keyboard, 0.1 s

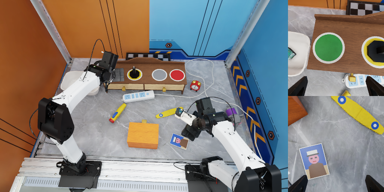R 208 812 328, -27 93 26, 58 -6 82, 90. L -184 714 590, -4 78 63, 100 1 5, 94. Camera 905, -1 84 54, 100 2 0

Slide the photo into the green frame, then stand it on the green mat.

R> d1 f1 s9 q2 L> a13 f2 s4 k1 q1
